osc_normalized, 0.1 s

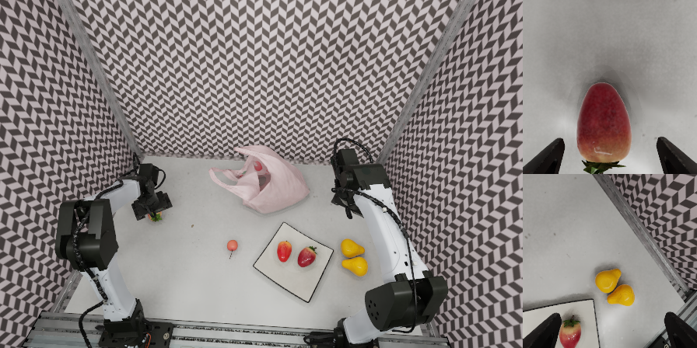R 316 -336 262, 29 -46 -84, -61 -77 21, 92. L 402 373 45, 24 18 -95, 55 -83 -2, 81. Camera -116 -48 881, 66 2 -75, 5 -100 2

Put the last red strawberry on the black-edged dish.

[0.000, 0.000, 0.000, 0.000, 0.000, 0.000, -1.00, 0.002, 0.003, -0.020, 0.000, 0.000, 0.000, -0.76]
